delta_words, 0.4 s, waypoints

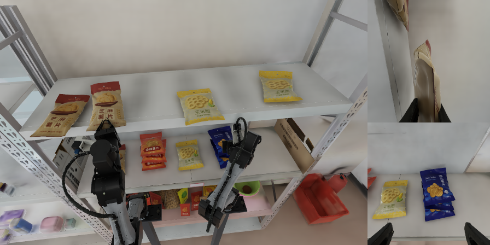R 227 745 631, -7 53 85, 100 -1 9, 93. L -299 470 504, -31 -18 93, 6 -98 -17, 24. Camera 1068, -2 69 73, 100 3 0

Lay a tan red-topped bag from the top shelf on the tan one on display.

L right 21 down 39 near 154 tipaway 6 ccw 1 close 3
